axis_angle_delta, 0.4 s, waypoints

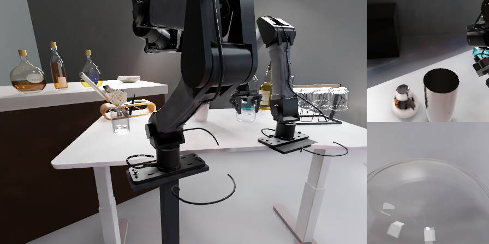R 222 -261 58, -43 5 -90, -13 -99 1, 91. L 215 113 325, 65 -74 -21, -75 -66 0, 92. Camera -427 393 276, 86 -42 -30, -44 -90 0

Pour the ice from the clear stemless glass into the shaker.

right position: -2.1 0.2 1.0; rotation: 0.10 1.00 0.00 6.0; gripper: 9.2
left position: 0.0 0.0 0.0; rotation: 0.26 0.81 -0.53 0.1
